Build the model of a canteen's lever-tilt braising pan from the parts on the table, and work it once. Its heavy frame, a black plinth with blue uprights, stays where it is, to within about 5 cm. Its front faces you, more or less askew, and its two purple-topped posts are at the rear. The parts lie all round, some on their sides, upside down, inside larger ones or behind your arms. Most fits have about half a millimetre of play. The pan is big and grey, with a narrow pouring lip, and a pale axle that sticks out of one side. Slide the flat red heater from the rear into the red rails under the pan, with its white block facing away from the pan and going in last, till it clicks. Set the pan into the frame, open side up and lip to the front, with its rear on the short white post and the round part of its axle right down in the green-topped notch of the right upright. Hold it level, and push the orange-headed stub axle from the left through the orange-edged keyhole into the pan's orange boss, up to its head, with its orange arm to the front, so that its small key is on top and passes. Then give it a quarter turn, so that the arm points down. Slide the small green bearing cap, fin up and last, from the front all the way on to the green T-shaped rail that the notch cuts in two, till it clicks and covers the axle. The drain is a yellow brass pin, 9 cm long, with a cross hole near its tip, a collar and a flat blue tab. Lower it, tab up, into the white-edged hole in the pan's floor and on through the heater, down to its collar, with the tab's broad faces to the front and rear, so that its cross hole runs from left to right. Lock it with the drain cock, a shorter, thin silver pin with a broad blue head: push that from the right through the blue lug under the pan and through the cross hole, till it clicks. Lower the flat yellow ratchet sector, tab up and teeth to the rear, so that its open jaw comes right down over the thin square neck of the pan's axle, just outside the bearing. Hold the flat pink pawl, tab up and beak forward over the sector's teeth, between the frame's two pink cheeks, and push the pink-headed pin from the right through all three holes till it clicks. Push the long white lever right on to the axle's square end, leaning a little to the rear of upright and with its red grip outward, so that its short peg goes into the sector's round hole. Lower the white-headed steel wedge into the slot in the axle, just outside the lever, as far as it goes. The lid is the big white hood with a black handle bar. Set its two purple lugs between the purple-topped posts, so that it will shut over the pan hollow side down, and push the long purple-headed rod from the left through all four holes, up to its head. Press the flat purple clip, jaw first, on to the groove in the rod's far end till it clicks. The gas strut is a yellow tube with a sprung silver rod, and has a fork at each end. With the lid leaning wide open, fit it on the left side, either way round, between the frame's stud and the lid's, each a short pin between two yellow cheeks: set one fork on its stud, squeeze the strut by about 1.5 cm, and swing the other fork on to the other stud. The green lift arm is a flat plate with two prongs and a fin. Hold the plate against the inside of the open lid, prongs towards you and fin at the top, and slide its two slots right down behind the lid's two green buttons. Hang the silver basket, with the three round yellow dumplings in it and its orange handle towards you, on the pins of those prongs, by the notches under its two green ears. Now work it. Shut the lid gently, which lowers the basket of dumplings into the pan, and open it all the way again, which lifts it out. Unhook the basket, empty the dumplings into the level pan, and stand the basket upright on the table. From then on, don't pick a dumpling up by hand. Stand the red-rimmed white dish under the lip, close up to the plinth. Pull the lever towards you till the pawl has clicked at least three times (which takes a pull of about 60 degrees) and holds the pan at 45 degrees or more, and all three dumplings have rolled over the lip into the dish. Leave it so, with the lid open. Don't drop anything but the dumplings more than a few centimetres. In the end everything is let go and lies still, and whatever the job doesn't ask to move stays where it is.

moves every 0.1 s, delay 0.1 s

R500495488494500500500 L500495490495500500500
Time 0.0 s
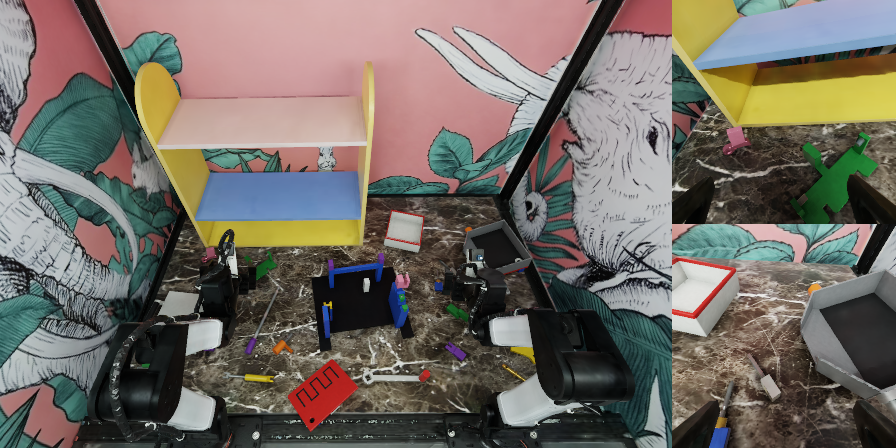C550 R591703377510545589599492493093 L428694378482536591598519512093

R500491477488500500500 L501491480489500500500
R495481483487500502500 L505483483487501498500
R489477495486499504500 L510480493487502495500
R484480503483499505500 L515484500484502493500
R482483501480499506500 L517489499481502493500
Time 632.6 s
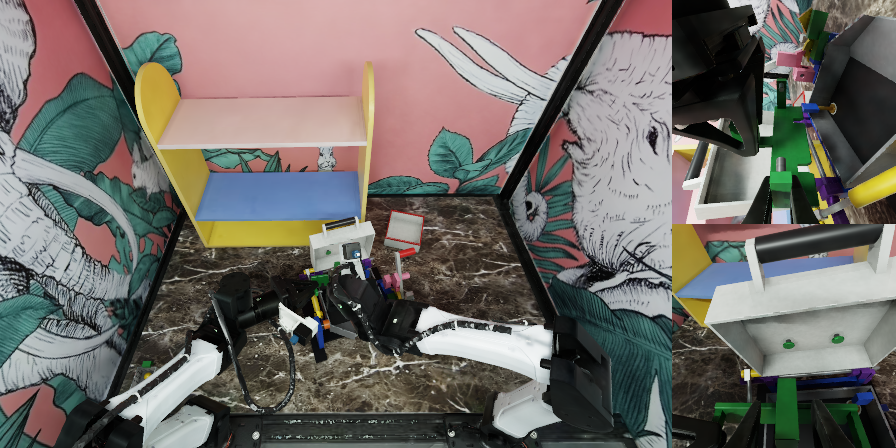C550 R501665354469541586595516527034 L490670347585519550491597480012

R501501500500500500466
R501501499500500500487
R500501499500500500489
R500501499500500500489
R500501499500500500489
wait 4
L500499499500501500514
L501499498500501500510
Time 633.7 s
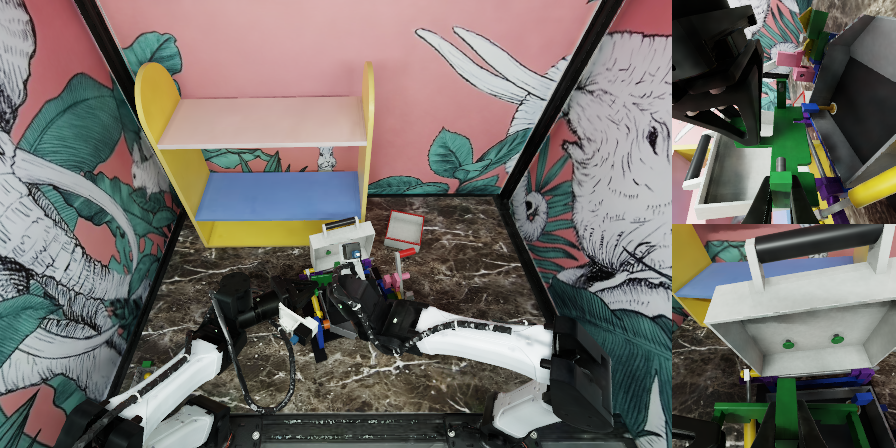C550 R501665354469541586595516527012 L490670347585519550491597480012

L501499498500501500508
hold
hold
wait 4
R498492506507500501490 L497502497
R496485510514498502490 L493502494498501501500
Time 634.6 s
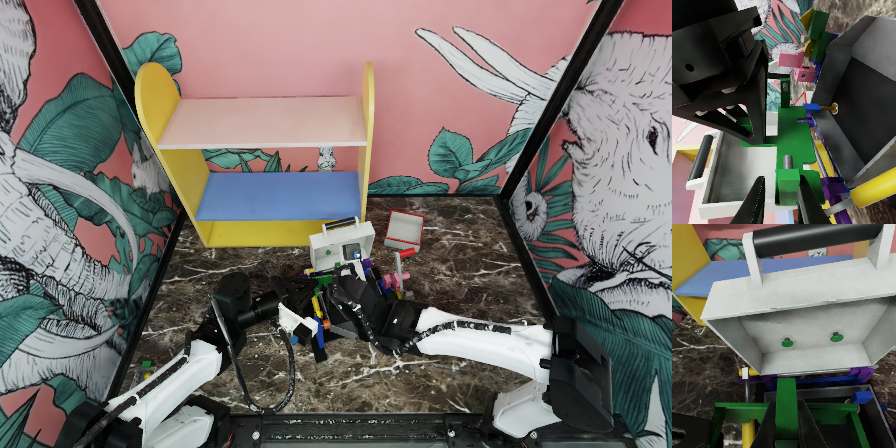C550 R502665354469541586595515527012 L490669346585518550491598480021

R499485512518498502490 L490503493497501501500
R502486512518499501490 L488504492497501501500
R507488512517501499490 L486506492496500501500
R510488511517503498490 L484507492495499501500
R512489510516503498490 L480509497488494499500
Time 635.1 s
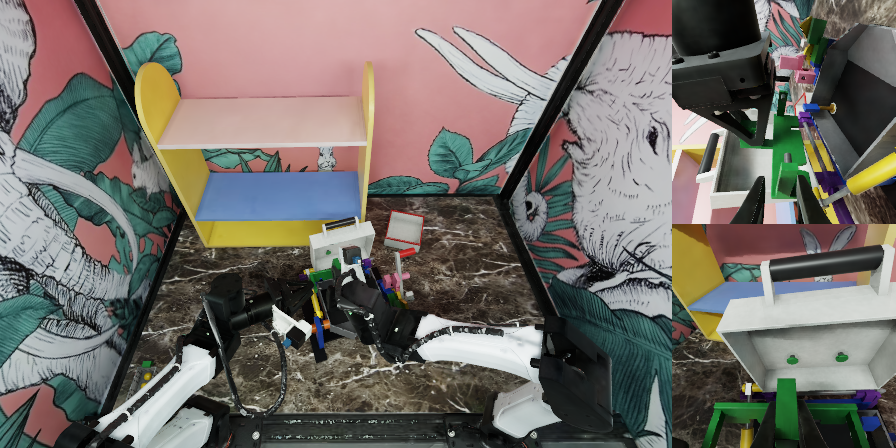C550 R501664356465527590594512533012 L487667344586518549490598481021

R511487509516503499490 L476513503480490498500
R511486508515503499490 L474515509474485496500
R512486507515503499490 L473513513472482495500
R511491509512503499490 L473511514472480494500
R510496512509503498490 L471512516472479494500
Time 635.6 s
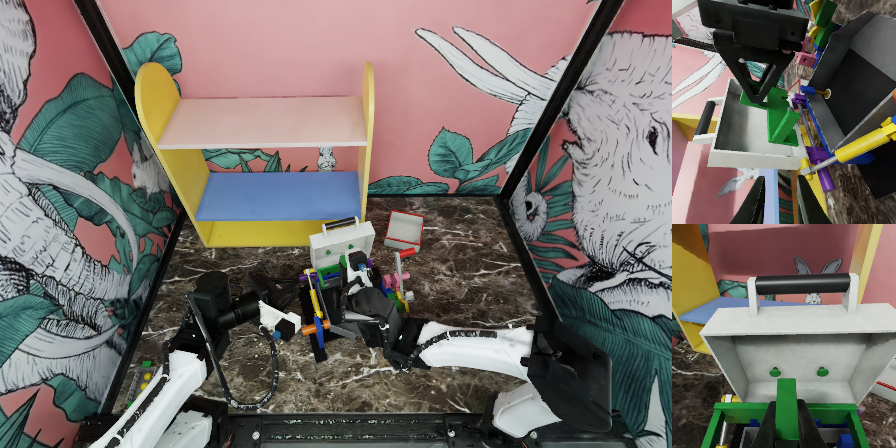C550 R505663358467513594595504532012 L479667346580523555498593464021

R503494522506503499490 L470513515472478493500
R497492530504502499490 L469513514472477493500
R494491524 L469514511473477492500
R492486514503498502490 L469514510473476492500
R493486504503497503490 L468514508474476492500
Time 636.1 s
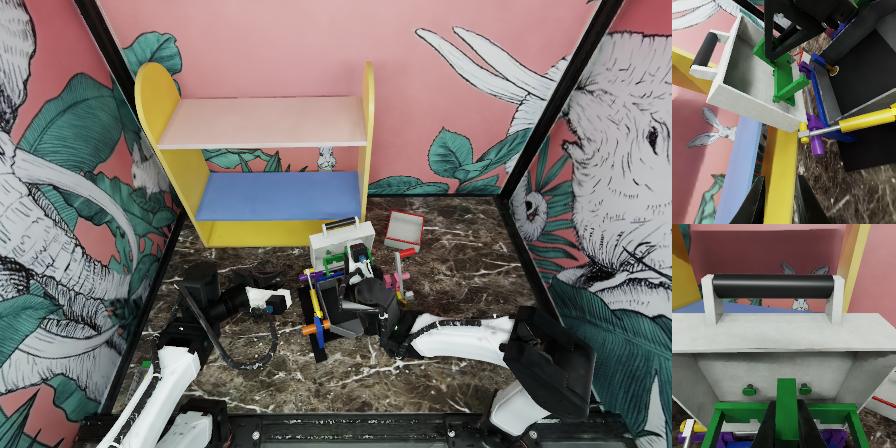C550 R507664366473511596596500527012 L468667351567534566519578441021

R493487502503497502490 L468513507474475491500
R494487502503498502490 L467512505475475491500
R494488502503498502490 L467512503475475491500
R496489502502499503490 L466512500476475491500
R497493502 L467513498476474490500
